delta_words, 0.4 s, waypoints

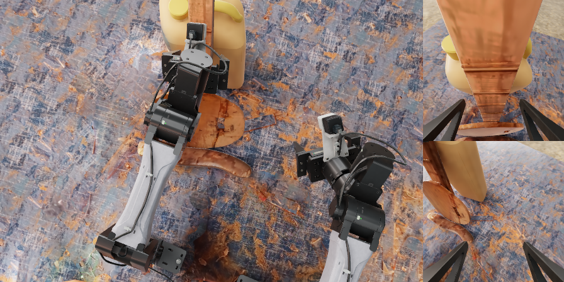R 236 855 116, -19 71 68, 96 1 26, 92. L -26 816 297, 14 64 75, 99 -6 -14, 92. Camera 1137, 0 99 13, 100 0 0

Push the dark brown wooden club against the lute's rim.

R right 0 tipaway 0 close 1 L left 15 up 64 near 75 tipaway 1 open 1
